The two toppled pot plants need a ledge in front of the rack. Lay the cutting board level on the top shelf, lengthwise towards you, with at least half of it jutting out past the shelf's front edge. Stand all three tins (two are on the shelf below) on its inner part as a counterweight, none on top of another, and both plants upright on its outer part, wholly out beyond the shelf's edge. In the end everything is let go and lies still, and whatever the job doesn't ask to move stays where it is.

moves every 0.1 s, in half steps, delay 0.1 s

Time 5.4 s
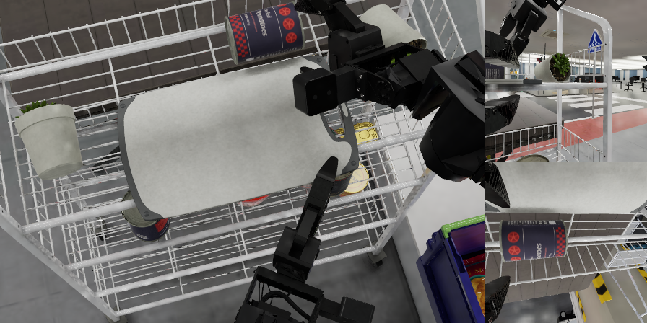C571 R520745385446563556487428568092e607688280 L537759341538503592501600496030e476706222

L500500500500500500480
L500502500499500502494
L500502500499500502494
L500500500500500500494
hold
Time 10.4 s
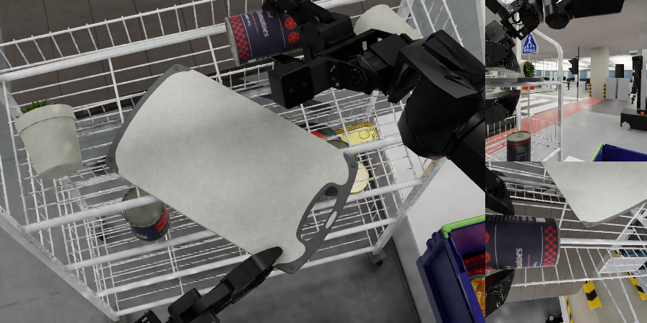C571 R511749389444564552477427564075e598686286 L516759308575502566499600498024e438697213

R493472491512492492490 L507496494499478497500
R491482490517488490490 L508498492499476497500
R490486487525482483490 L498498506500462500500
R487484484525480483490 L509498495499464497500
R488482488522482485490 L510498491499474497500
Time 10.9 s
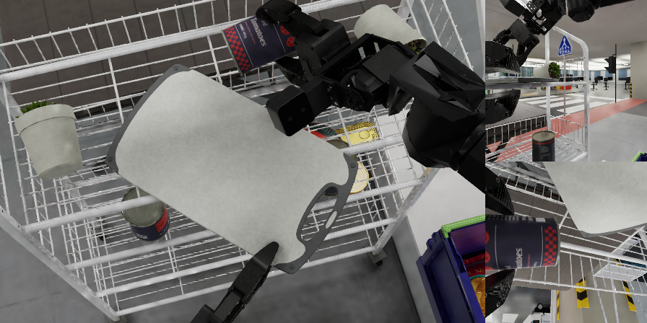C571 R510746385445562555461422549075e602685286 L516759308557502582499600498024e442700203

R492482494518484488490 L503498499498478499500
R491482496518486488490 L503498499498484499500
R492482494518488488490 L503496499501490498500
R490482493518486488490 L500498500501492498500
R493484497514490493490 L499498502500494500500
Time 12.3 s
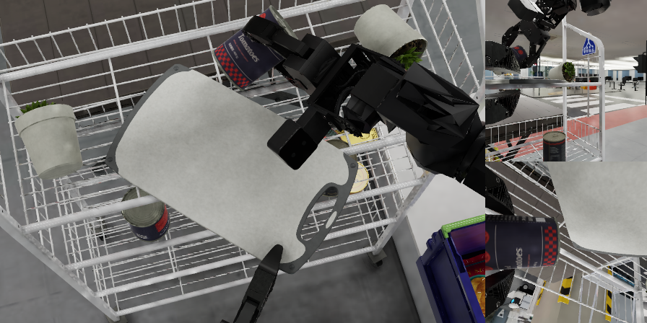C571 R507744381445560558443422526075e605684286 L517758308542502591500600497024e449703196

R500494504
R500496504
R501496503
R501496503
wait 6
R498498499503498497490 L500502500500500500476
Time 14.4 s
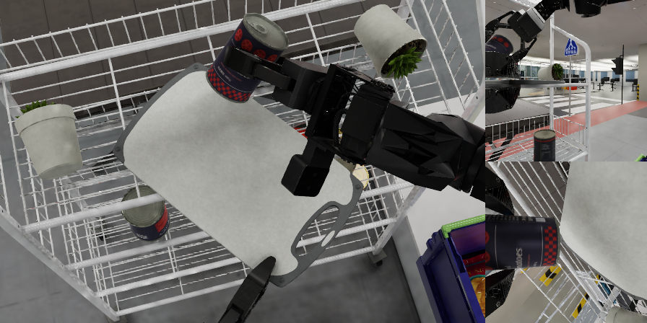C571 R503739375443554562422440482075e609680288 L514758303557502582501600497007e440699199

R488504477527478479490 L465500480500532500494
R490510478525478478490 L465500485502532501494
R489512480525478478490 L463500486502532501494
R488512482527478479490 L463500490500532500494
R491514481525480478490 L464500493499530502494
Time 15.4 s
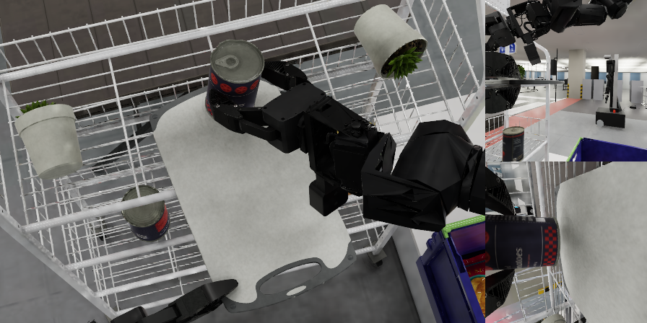C571 R497742366438548562423481439075e609677290 L501758295589500546501600496007e430690219

R499506497510494491490 L488498502500510500494
R496506494514490489490 L487498499500514500494
R493508491514490489490 L484500502500514500494
R495508491510492491490 L488500503500512500494
R494504493509492493490 L488498503499510502494
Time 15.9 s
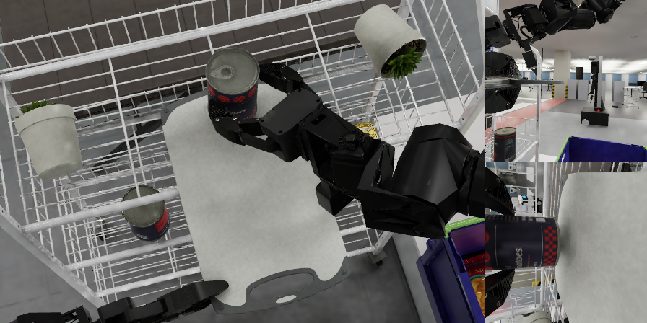C571 R497743364438547562427494432075e609676291 L498758294593500536502600496007e433689227

R496502498506496496490 L492498503
L495500502
hold
hold
hold
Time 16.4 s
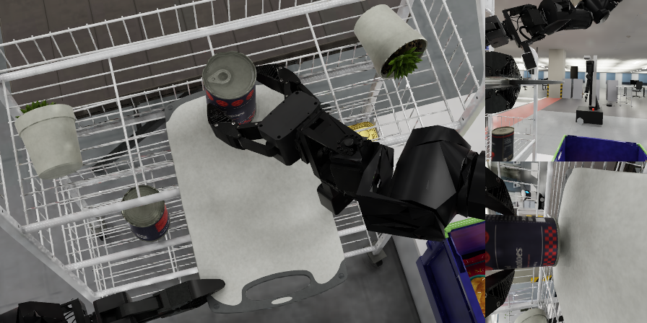C571 R496744364437547562429498430075e609676291 L497758295594500533501600496007e434689230

hold
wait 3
R500504500
R500506500
R501512498
R502518496
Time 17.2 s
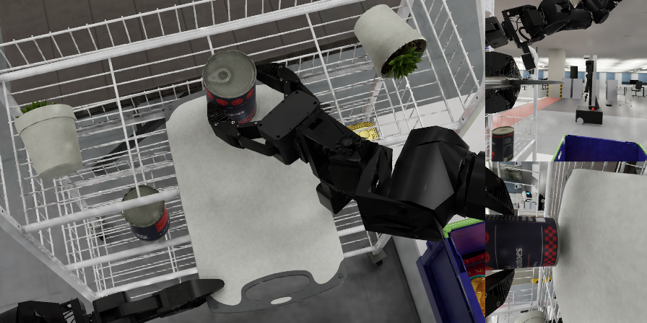C571 R496744364437546563429499430075e608677291 L497758295594501533501600496007e434688230

R502518496
R502514496
R500512496
R500508496
R500506496
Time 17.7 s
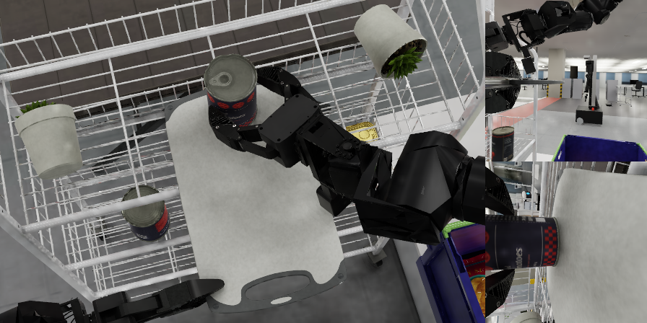C571 R496747364437546563429499430075e608678290 L497758295594501533501600496007e434688230

R501504498
R501504498
R502504496
R502504496
R502504496
R502504496
R502504496
R501504498
R501504498
R501504498
R501504498
R501504498498500499517 L500500500500500500540
R501504498498500499517 L500500500500500500540
R501504498498500499515 L500500500500500500540
R501504498498500499509 L500500500500500500540
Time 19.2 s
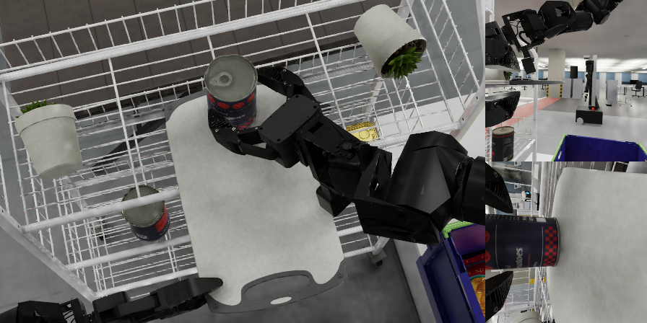C571 R496747364437546563429498430085e608678290 L497758295594501533501600496035e434688230

R508498492 L500500500500500500540
R513492486 L500500500500500500540
R530486476 L491500496500500500528
R543482466 L481500494500498500516
R557486459499502497500 L464504493501498507507
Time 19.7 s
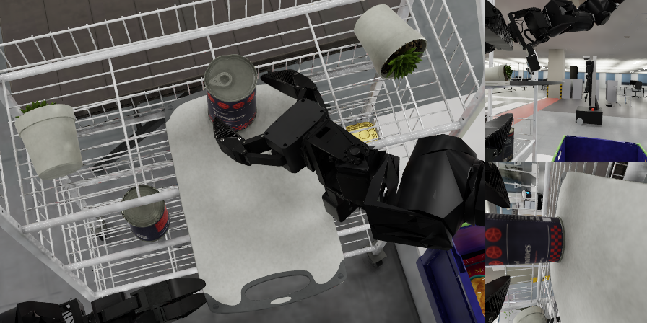C571 R499744360437546562429498430091e612676289 L496757294594500533501600496088e433688229

R564490458497504497500 L454506491503496512500
R551496468 L464504493502498512500
R554502471497504497500 L466504498503496514500
R565506467495506496500 L464504502504494521500
R566510468495506496500 L460504502504494521500
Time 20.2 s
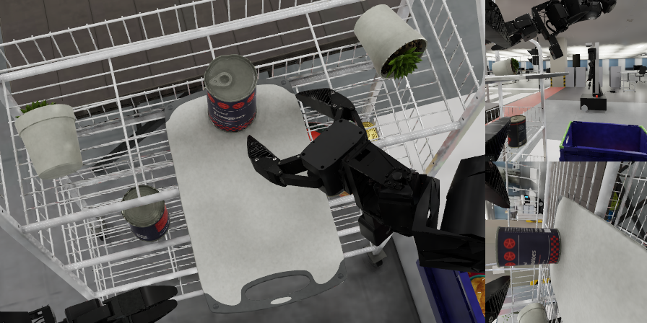C571 R512740352439548564427498432091e625672285 L486760293593512536488599497092e426684225

R566510470495508496500 L465502500505494519500
R570512469493508495500 L465506505506494522500
R571514468493508495500 L464506502505494524500
R572514470493508495500 L465506505505494524500
R571514468493508495500 L466506503505494524500
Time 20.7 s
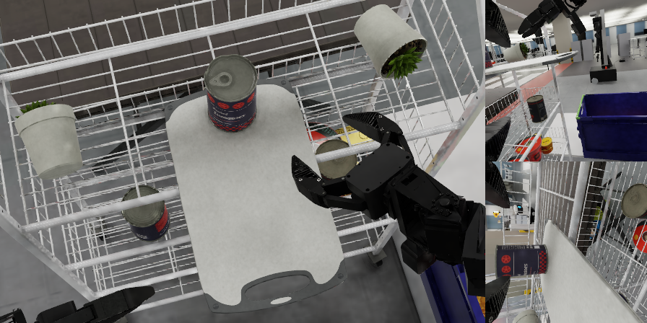C571 R527742345445552565423497436091e636667279 L475762294586530541467594500092e418677216

R573514468493508495500 L466506503505494524500
R572516466493508495500 L473510506505494524500
R573518467493508495500 L478516510505492524500
R569518467493508495500 L483518510506494522500
R568526469493508495500 L488528512505494524500
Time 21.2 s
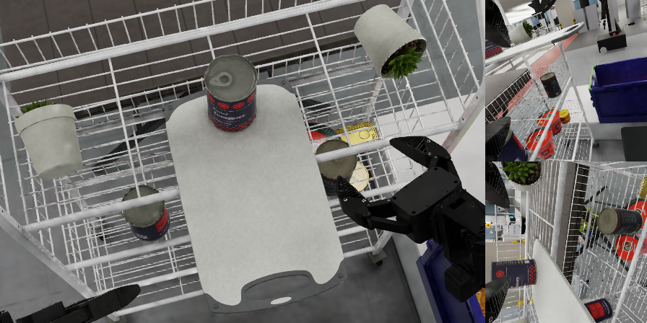C571 R543743338450556566419497442091e645660272 L467766296574547548446584501092e413672210

R567534466493510495500 L492538518505492528500
R554532471494508493500 L501528513504494521500
R539546476493506495500 L503528514505496524500
R533560479493508495500 L499538523505494528500
R527558479492508494500 L506526516505496519500
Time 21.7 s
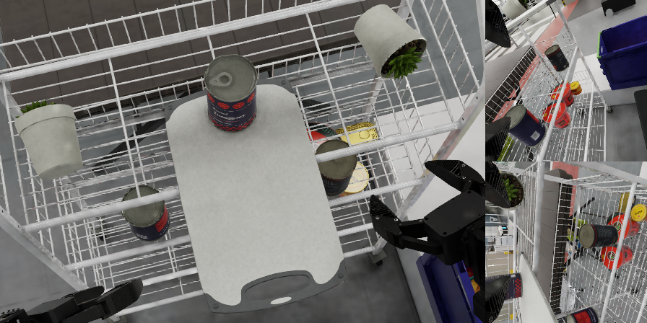C571 R556751332457560568415497448091e648658267 L464775301558561554427568500092e413673208

R514560482493506495500 L509526515503496519500
R509570489495508496500 L501530522505494524500
R507574488493508495500 L509526524504494521500
R501574492493506497500 L507528523503494523500
R498578499493508495500 L507528529504494526500
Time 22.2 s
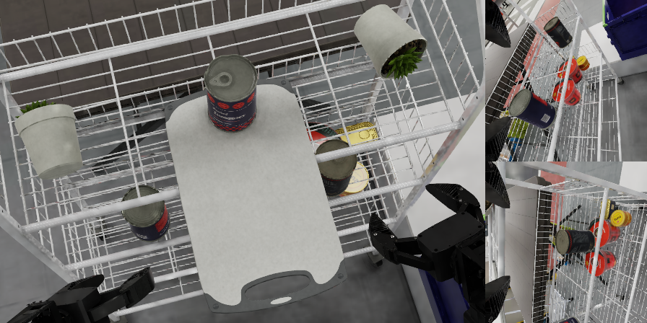C571 R558766330463564567412498453091e644667267 L463782307540570559414551498092e416677209

R498570499493508495500 L510524526504496521500
R490566509493508497500 L509526526506496522500
R486568522493508495500 L500530530506494527500e531534514
R481558522495506496500 L506526527504494521500
R478552530496506498500 L507526525502492520500
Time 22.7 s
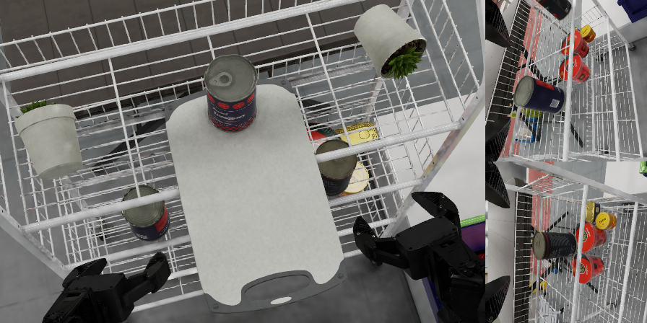C571 R556782333470569566409499460091e635678269 L463789314521574564405530496092e422684214

R477552538494508498500 L499526528505492524500
R474546539495508496500 L506526527504496521500
R483526523 L504516515501496513500
R488522517496502498500 L503512514502496512500
R492528518497504497500 L500512515503498512500
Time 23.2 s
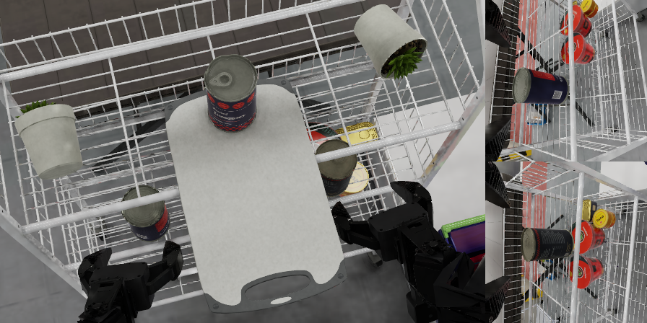C571 R551792340475571566407500464091e624686271 L463794320504575566401513491092e429689218

R488524523 L504514515503498512500
R489522515498502499500 L501510513502496510500
R495518511496502498500 L502508512501498507500
R496514509 L500506509
R494512508 L499504506502498505500
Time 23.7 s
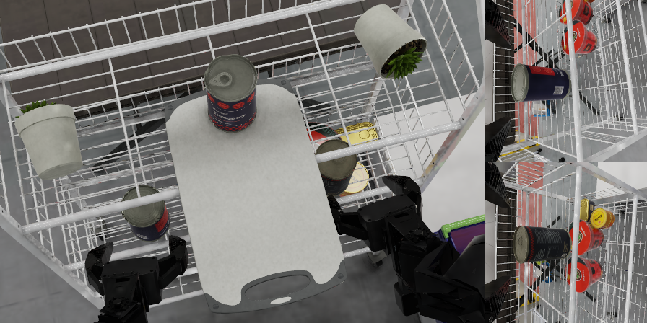C571 R549797345477572565406500466091e618689272 L463797323496574567401505489092e434692221

R497512507498502499500 L501504507502498505500
R497514507 L504506506500498504500
R496514509499502497500 L501508507499498506500
R498510504 L500504504
hold
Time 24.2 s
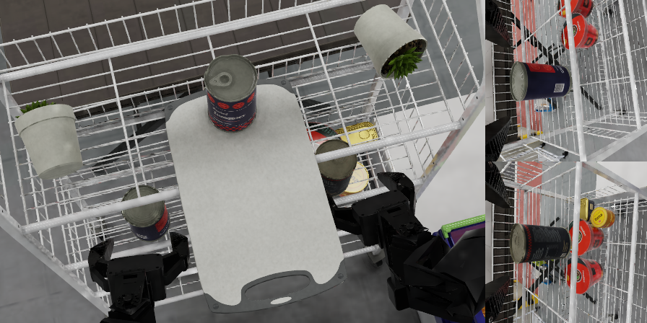C571 R547799347478573565406500467091e615690273 L462798324492573568401500488092e437694223

R504504500
R504504500
R503504499
R503504497
R503502497
R503502497
R503504497
R505504498
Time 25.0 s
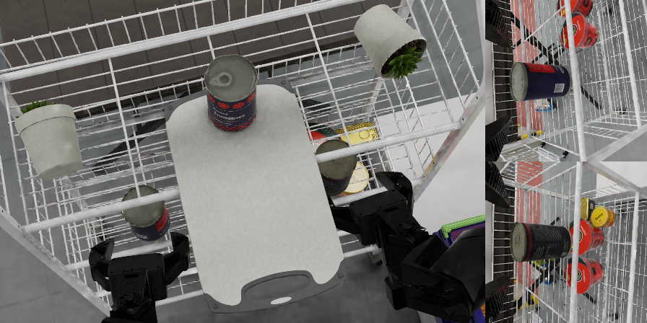C571 R547799347478573565405501467091e614691273 L462799324491573568401500488092e438694224

R505504498
R505504498
R505504498
R505504498
R502510505 L500506511
R499514513 L499512522
R488522528 L498522540
R482526536 L494526548
R485522530 L491520540
R487520525 L490516533
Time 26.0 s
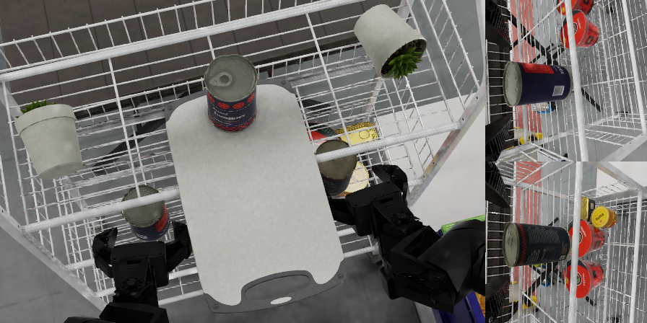C571 R546804352478573565405501467091e607693274 L462804331492573567401500488092e444696229

R490518522 L494516530
R489514519 L495512526
R490512518 L495510522
R492510514 L495508517
R493506512 L497506516
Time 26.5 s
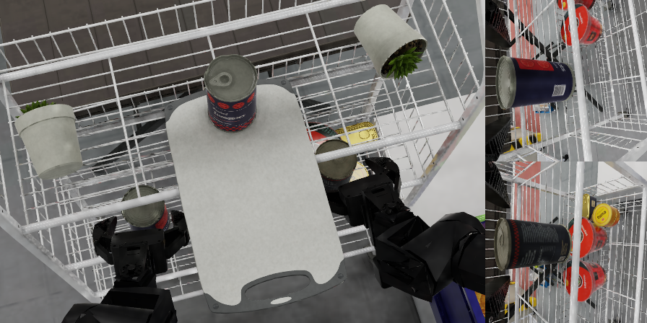C571 R544809357479573565405501468091e598695275 L461808336492573567401500488092e453697235

R493506512 L498506514
R493506512 L498506514
R491506511 L497506516
R492504508 L497502512
R493500506 L497498507
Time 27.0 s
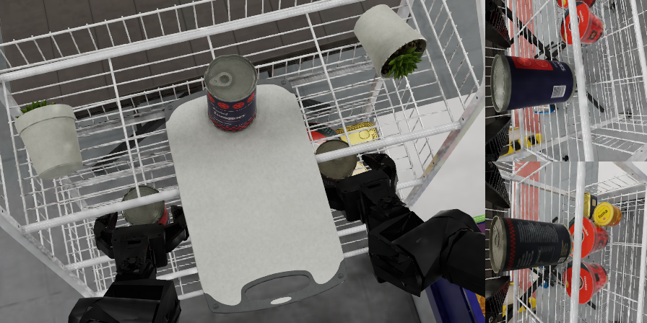C571 R543811359479573565405501468091e593696275 L461810339492573567401500488092e459697239

R497498503 L498498504
R497498503 L500498504
L502496505
L500496504
R496498500 L500496504
